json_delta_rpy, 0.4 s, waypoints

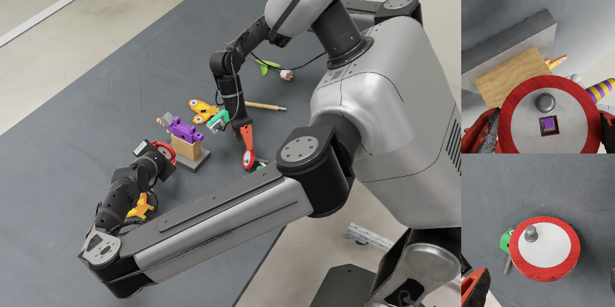R 290 -78 74, -38 24 -89, 69 -57 -45, 77. L 446 83 99, 28 -81 -51, 85 -4 52, 60. Camera -115 694 983, 34 -58 -74, -86 -50 0

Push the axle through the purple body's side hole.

{"right": {"position": {"x": -19.3, "y": 11.5, "z": -37.0}, "rotation": {"roll": 0.3, "pitch": 0.7, "yaw": 0.1}, "grip": 0.78}, "left": {"position": {"x": -0.1, "y": 0.0, "z": -0.2}, "grip": 0.19}}
